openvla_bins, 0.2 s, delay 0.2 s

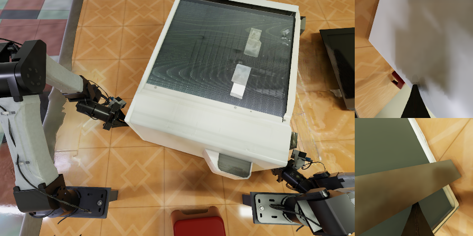R 376 163 730, -46 -51 73, 27 70 66, 0. L -192 23 711, 84 38 39, 54 -64 -55, 0. Camera 887, -1 -36 -93

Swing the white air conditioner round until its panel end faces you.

136 122 126 135 133 127 0 139 127 118 126 140 126 0
